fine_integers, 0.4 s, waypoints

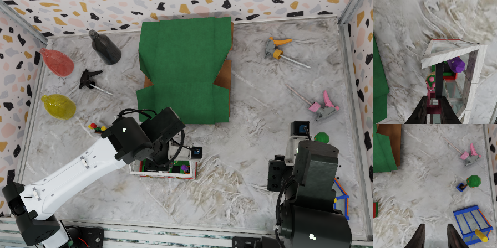R 232 -330 226, 53 -3 -85, -5 -100 0, 30. L 253 -29 119, -2 -11 -99, -100 3 1, 17. Camera 146 -210 844, 27 18 -95, 4 -98 -17
23208,-33048,22622,30074,-803,8562,2973,25303,-2907,11918,21299,-21895,998,1651

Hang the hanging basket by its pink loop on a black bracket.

23232,-33048,22638,30068,-801,8579,2952,24974,-2995,12877,21259,-21841,1333,0
